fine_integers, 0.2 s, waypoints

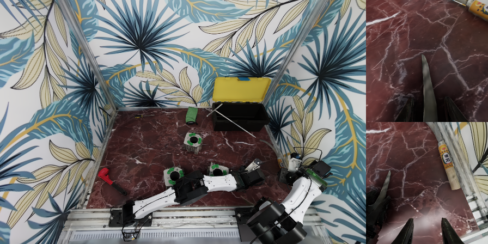R 155 -445 125, 45 -18 -87, -36 -93 0, 36. L 222 -334 13, 57 -55 -61, -70 -72 0, 37. Camera -102 69 880, 62 -2 -78, -2 -100 1
15455,-44498,12532,29053,-5388,7521,3621,22239,-33447,1316,23642,-9632,11648,3706

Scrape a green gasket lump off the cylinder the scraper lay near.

15454,-44560,12584,29032,-5344,7566,3741,22099,-33361,318,23729,-9894,11450,0
